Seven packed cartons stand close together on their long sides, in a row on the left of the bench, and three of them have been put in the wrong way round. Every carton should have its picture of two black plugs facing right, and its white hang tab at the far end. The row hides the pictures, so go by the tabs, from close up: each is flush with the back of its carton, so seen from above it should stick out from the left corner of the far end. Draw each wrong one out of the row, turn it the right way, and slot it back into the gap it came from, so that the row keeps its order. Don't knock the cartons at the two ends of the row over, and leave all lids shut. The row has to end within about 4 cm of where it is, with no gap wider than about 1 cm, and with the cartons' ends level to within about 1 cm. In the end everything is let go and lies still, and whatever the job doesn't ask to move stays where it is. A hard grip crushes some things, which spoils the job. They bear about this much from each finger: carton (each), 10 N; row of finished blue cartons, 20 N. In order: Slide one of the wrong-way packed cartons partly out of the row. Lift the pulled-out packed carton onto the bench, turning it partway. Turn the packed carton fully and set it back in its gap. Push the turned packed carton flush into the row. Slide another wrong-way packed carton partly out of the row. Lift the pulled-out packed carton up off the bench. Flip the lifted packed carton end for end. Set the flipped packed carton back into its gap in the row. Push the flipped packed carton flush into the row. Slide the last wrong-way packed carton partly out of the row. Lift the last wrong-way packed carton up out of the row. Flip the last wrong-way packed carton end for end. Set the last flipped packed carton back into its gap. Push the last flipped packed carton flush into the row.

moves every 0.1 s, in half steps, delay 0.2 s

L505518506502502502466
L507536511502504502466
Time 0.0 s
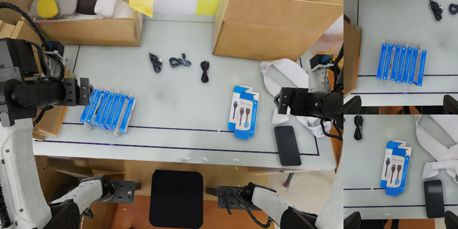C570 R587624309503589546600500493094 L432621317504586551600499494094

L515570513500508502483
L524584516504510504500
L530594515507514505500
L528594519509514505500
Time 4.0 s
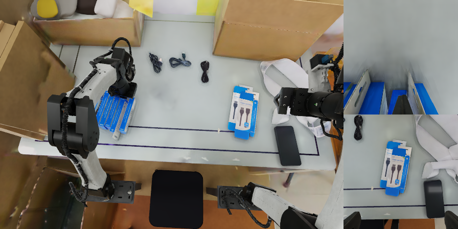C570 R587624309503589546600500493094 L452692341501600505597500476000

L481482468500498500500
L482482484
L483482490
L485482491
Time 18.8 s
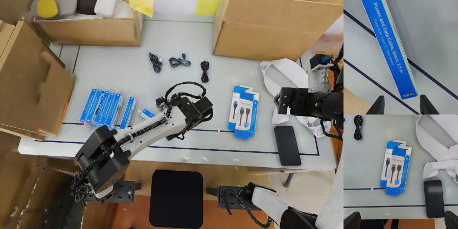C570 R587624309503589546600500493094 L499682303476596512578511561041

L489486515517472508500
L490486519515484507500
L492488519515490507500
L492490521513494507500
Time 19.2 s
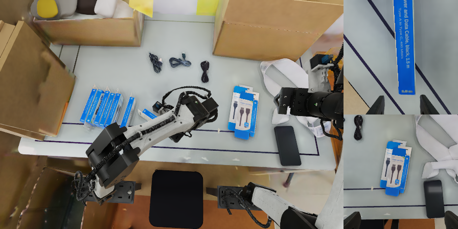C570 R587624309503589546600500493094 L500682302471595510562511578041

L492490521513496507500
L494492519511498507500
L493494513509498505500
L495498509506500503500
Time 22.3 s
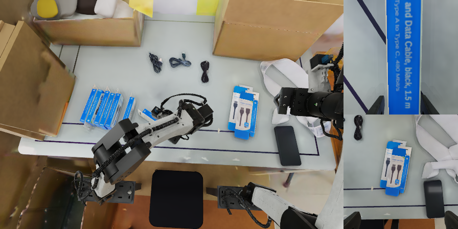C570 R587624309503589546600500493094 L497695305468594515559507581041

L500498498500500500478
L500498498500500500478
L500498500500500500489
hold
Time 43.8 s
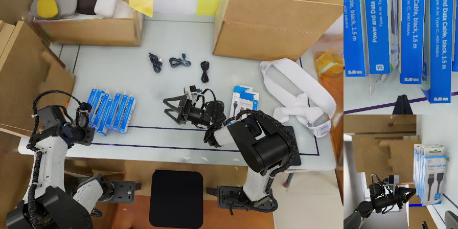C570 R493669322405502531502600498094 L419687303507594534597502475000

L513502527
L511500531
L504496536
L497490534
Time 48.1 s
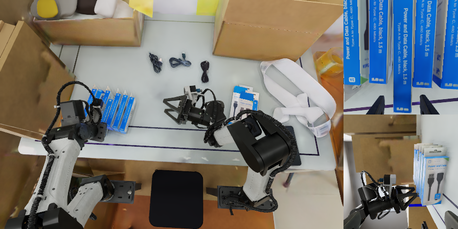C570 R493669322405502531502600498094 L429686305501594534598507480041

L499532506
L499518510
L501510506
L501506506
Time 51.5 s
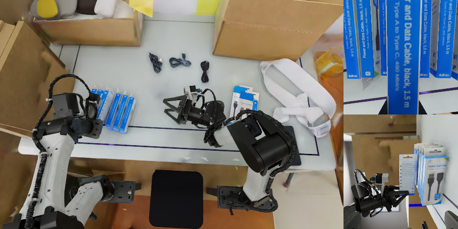C570 R493669323405502531502600498094 L428676306501595532597507476021

L504490498
L504496498
hold
hold
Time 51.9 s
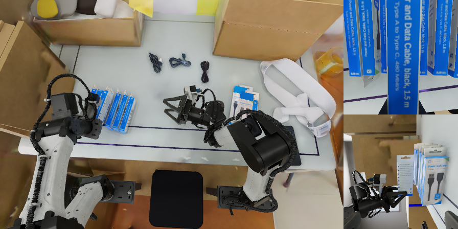C570 R493669323405502531502600498094 L429675305501595533597507476021

hold
hold
hold
L511496511502522500500
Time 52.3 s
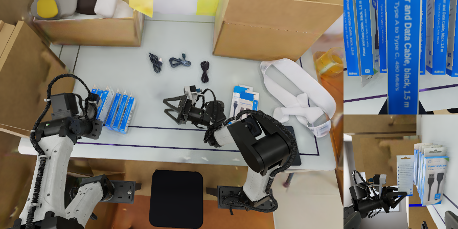C570 R493669323405502531502600498094 L429675305502595533597506476021

L522492520502542500500
L538484538502574500500
L549486551498598500500
L558490557496614500500
L566494556496622500500
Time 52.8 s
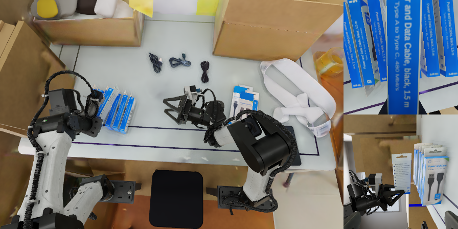C570 R493669323405502531502600498094 L431671310508594534590507458021

L567498548496620500500
L564504540494618499500
L564508534492616499500
L563512530490618497500
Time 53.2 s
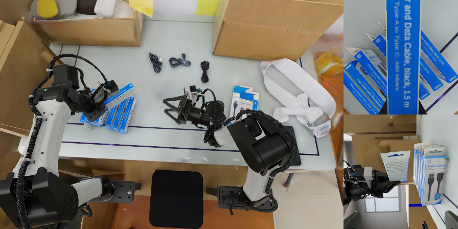C570 R493669323405502531502600498094 L438668323523594526555510417021

L563514528490614497500
L559516524488610497500
L548518513488584497500
L538520502486562497500
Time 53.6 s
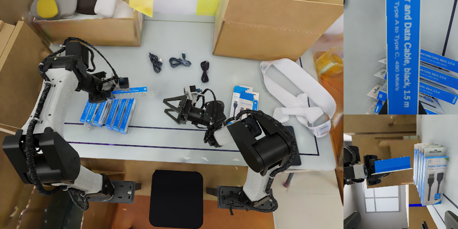C570 R493669323405502531502600498094 L446666334531594512503512401021

L526522481483538496500
L519522472482522496500
L515524468482514496500
L513524471482510496500
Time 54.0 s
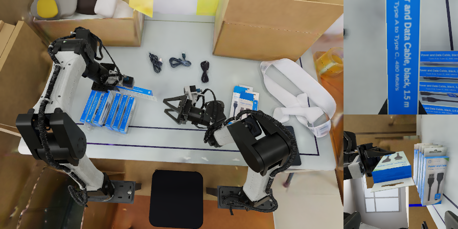C570 R493669323405502531502600498094 L450666340532595505475514404022

L514524475482508496500
L514524477482506496500
L512520481484504498500
L509512485490502499500
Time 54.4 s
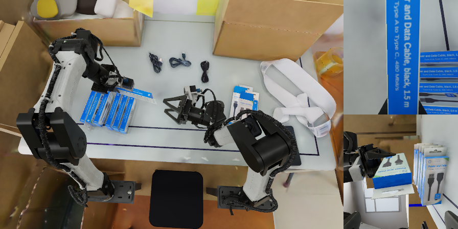C570 R493669323405502531502600498094 L450667338533594501472511405022

L505502491
L502500496
hold
hold
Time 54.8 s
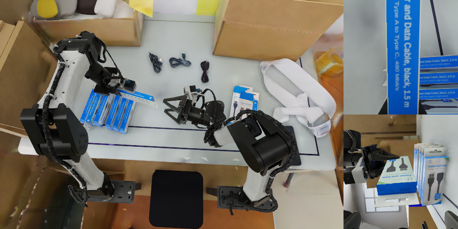C570 R493669323405502531502600498094 L452669336534594496471506405022

hold
L510504499
L522508498502498500500
L541514492
L553520487
L561510488506492499500
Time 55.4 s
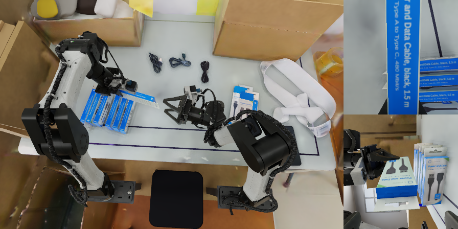C570 R493669323405502531502600498094 L454669335534594494469505405022

L564494492510490499500
L564482496514490499500
L562480496514490499500
L546486498512492499500
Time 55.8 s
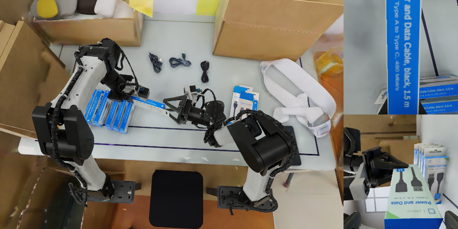C570 R493669323405502531502600498094 L464673330533594489467500406022

L532488501512492499500
L515490509512492497500
L505488512512492497500
L501486514512492497500
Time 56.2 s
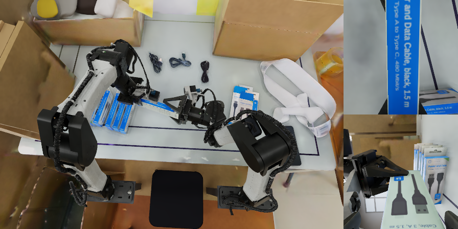C570 R493669323405502531502600498094 L472673328532594489467501406022

L501486512512492497500
R500502500500500500466 L501486512512494497500
R500500500500500500466 L501486512512494497500
R500500500500500502482 L501488512510494499500
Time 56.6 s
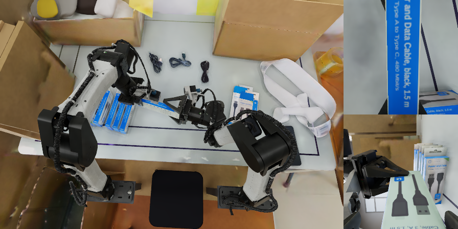C570 R493669323405503531502600498086 L472673328533594490468501405022

L499498510506496499500
L499500512506496499500
L501500510
L501500508
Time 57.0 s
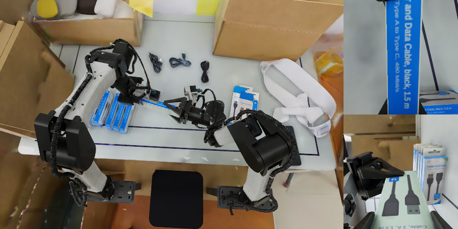C570 R493669323405503531502600497062 L472671328534594493469504405021

L499500508
L499502508
L499502506
L501502506
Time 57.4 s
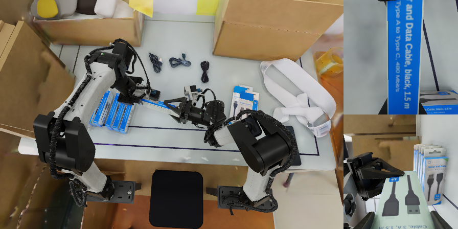C570 R493669323405503531502600498062 L472671328534594494470505405021

L500502504
L500502504
hold
hold
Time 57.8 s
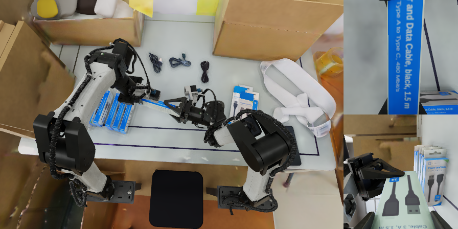C570 R494669323405502532501600498062 L472671328534594495470505405021

hold
hold
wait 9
L498502502500500500540
L500502502500500500540
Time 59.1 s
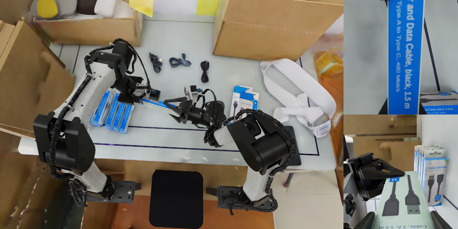C570 R494669323405502532501600498061 L472671328534594495470505405021

R500504500 L497502492496502502540
R501510506496504496500 L496504478490504503532
R501510508496506496500 L494504478490504503522
R501510510496506496500 L494504478490504503507
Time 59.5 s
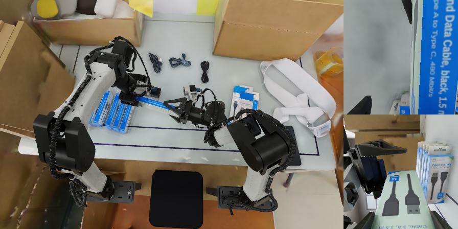C570 R493668322404500529500600500061 L473671332535594500471511405078

R501510508496506496500 L494504478490502503500
R503510508496506496500 L496502480490502503500
R503510508496504496500 L497502486494502503500
R503508508527504487500 L497502492
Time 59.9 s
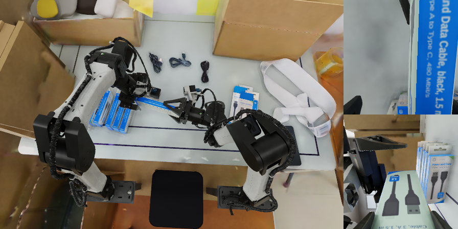C570 R493668322404500529500600500061 L473671331535594498471509405092

R503504506558504478500
R502500504599502468500
R500498504627502459500
R500496502646500454500
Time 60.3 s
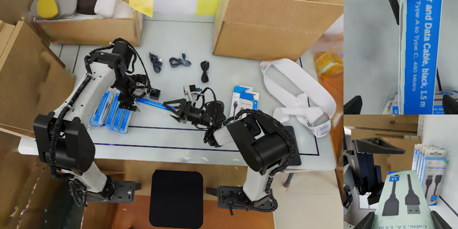C570 R493669322405502530506599512061 L472671329534594496471506405092

R500496502656500451500
R500496502662500450500
R500494502664500450500
R500494502664500450500
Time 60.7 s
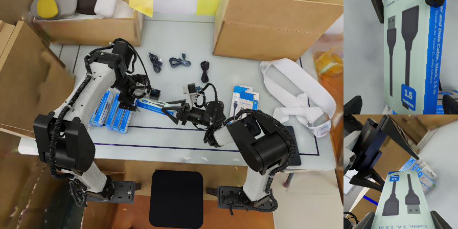C570 R493670322405503531524568569061 L472671329534594496470506405092

R500494502666500448500
R500494502666500448500
R500494502666500448500
R500494502664500448500
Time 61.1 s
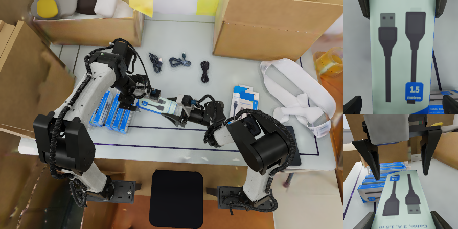C570 R493670323405503531531494595061 L472671329534594496470506405092

R500494500664500448500
R500494500660500450500
R500494500654500451500
R500494500619500464500
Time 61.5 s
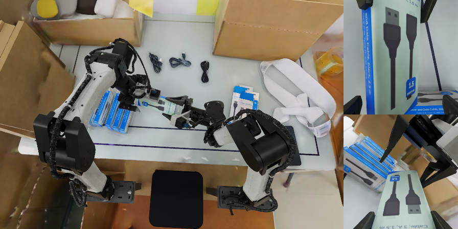C570 R493669323405502531519423561061 L472671329534594496470506405092

R500494500586500474500
R500494500551500485500
R500494500529500493500
R500494500516500496500
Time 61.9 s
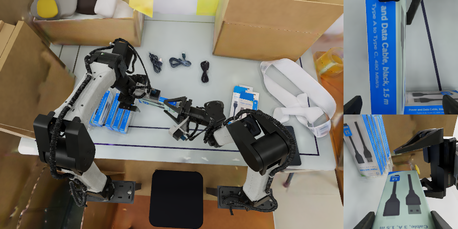C570 R493669323405502531502401512061 L472671329534594496470506405092

R500494500510500499500
R500494500506500499500
R500494500
R500494500
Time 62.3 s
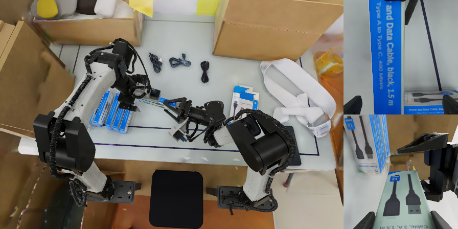C570 R493669323405502531499400503061 L472671329534594496470506405092

R500494500
R500494500
R500494500
R500494500
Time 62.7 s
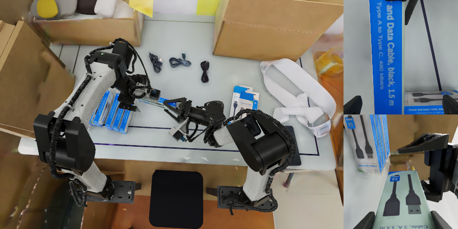C570 R493669323405502531499400502061 L472671329534594496470506405092

R500494500
R500494500
R500494500
R500494500
R500494500
R500494500
R500496500
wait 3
L502500504500500500460
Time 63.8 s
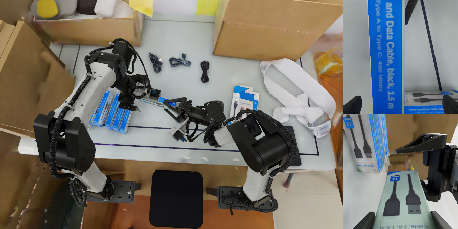C570 R493669323405501532499400502061 L472671329534594496470506405092

L503498508498500500460
L505498514500500500477
L506494518
L505490512
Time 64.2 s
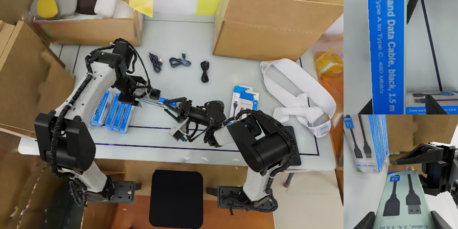C570 R493669323405501532499400502061 L473672330533594495470506405052

L503490506
L502492502
L502492500
L502492500498500500469
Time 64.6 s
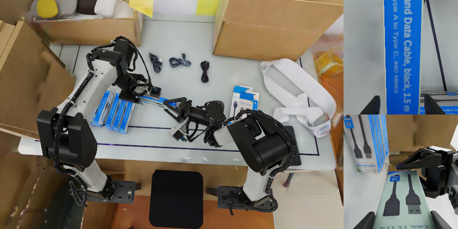C570 R493669323405501532499400502061 L473672332534594496470507405050

L502492500498500500469
L502494496498500500484
L499496494
L499496494
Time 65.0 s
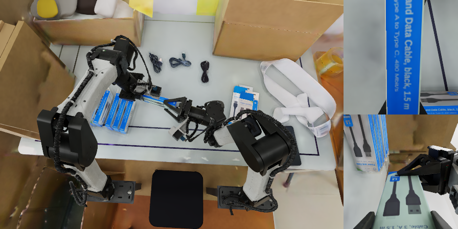C570 R493669323405501533499400502061 L473671332534594496470507405022

L499496494
L499496494
L499496494
L502496496
L502496496
L502496496
L502498496
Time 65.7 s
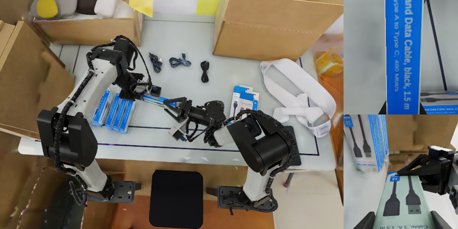C570 R493668323405501532499400502061 L473671332533594496470506405021

L502498496
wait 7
R500502500500500500533
R500502500500500500533
R500502500500500500517
L499498506
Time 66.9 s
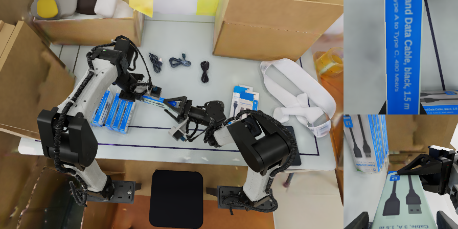C570 R493668323405501532499400502084 L473671331533594494470505405021

L497498508
L499498508
L479498514504490500500
L464498520502482500500
L430498529502464502500
L405500533500450504500
L399498514501430506500
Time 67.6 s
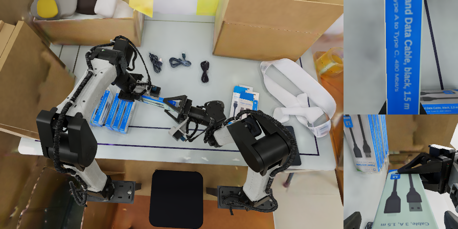C570 R493668323405501532499400502093 L471671332533594495473504404021

L405496493501416508500
L414494466499404512500
L418488462501394514500
L418490458499388514500
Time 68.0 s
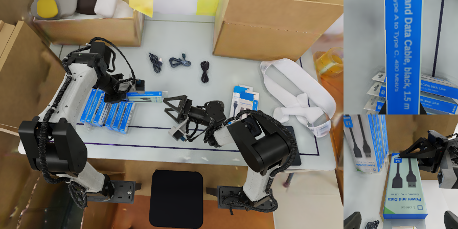C570 R493668323405501532499400502093 L457670330532595503507501400021

L414494458499386514500
L414498462499388514500
L414502464500392516500
L412510462500392516500
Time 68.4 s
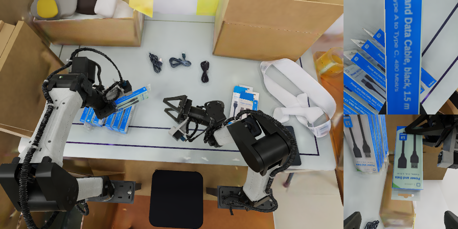C570 R493668323405501532499400501093 L446667318522597514556499417021

L409518457500388516500
L423522469502412516500
L440520484503436514500
L458514504505462512500
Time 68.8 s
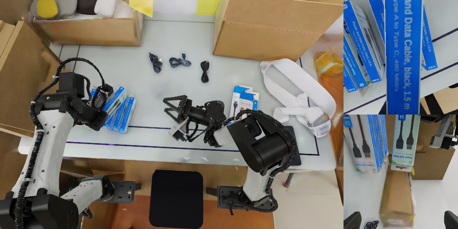C570 R493668323405501532499400501093 L436668308508598518589501455021

L469510515507478509500
L474506521509486509500
L476504520509490509500
L476504520507492509500
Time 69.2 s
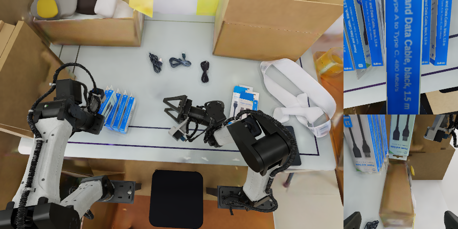C570 R493668323405501532499400501093 L433669305504599517596501471021

L476504520507492509500
L480504518507494509500
L487504513505498506500
L493504509
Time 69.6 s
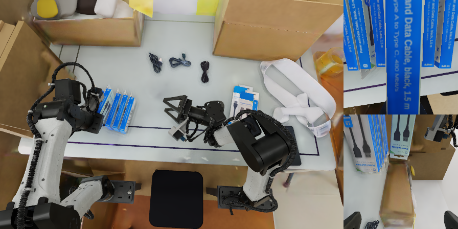C570 R493668323405501532499400501093 L431669306501598519597504474021

L496502504
hold
hold
L502504498
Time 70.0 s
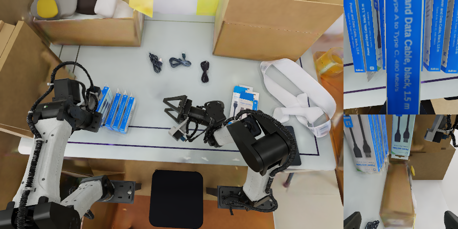C570 R493669323405501532499400502093 L430669307499598521597507476021

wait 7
L500504502500500500500
L500510504
L501518506502498502500
L499524508
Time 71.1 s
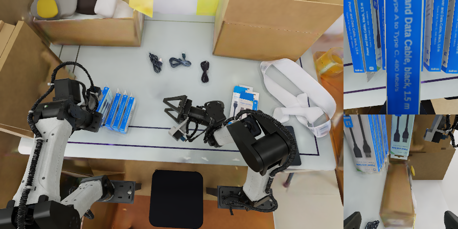C570 R493669323405501532499400502093 L430670307499598520597506475021

L499528508
L499526508
L499520508504498500500
L499512508
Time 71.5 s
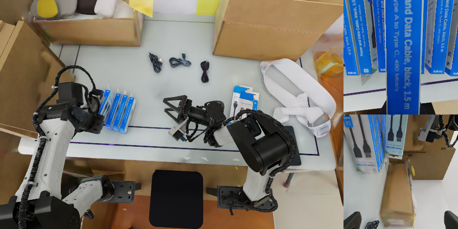C570 R493669323405501532499400502093 L430675306499598519597506475021

L498508504
L498504502
L498500504
L499498506
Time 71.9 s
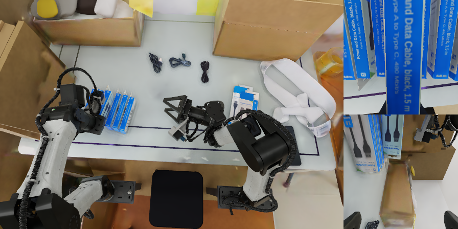C570 R493669323405501532499400502093 L429677307499598520597506475022

L499498506
L498498504
L498498504
hold
hold
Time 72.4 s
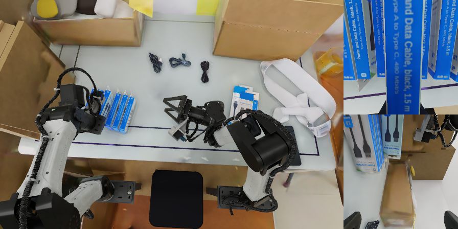C570 R493669323405501532499400502093 L429677307499598520597506476022

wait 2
L500504504504500500500
L499512508508500499500
L499526508512500499500
L499534506516500498500
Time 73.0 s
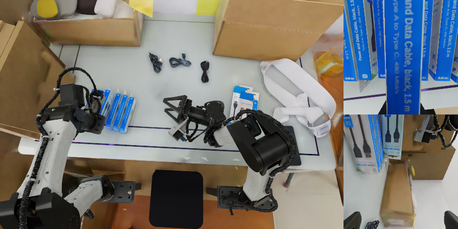C570 R493669323405501532499400502093 L429678307498598521597507476022

L499536508520502496500
L499530512524502496500
L500526518526504495500
L502526520526506497500
